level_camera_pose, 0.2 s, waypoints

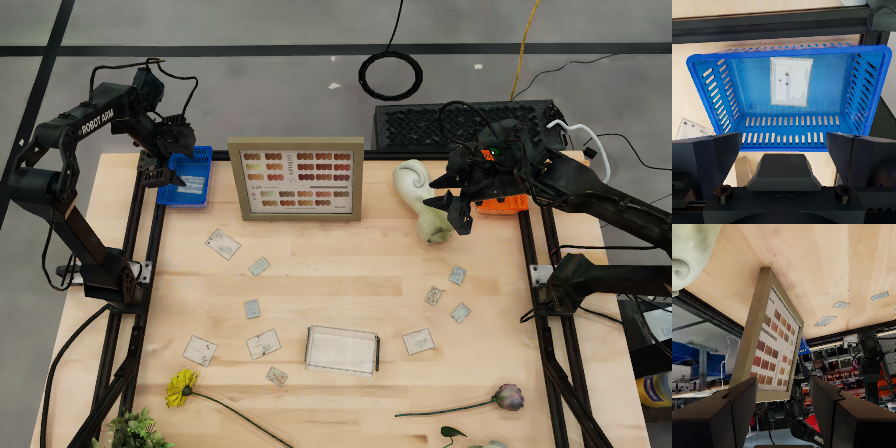R 173 829 428, -76 63 16, -31 -13 -94, 36. L -360 962 566, 33 94 -8, 8 6 99, 72. Camera 1047, -1 91 40, 100 1 0
R543707357424563516469487406036 L410740391533594492508506599072

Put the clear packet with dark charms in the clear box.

R546706355426564519466489407036 L408743392528596494509504599073
